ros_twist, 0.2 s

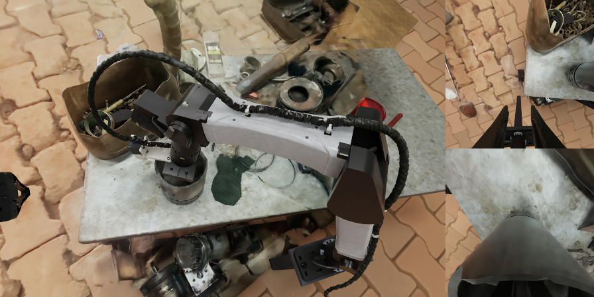R 279 20 95, 4 11 -99, 91 -42 -1, 11. L 244 299 215, 41 -2 -91, -4 -100 0, 36. Camera 53 46 623, 43 -24 -87, -27 -96 13

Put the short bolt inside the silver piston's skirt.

right_twist: {linear: {x: 0.002, y: -0.001, z: 0.000}, angular: {x: -0.01, y: -0.01, z: -0.01}}
right_gripper: {position: 0.026}
left_twist: {linear: {x: 0.000, y: 0.000, z: 0.000}, angular: {x: 0.00, y: 0.00, z: 0.00}}
left_gripper: {position: 0.037}
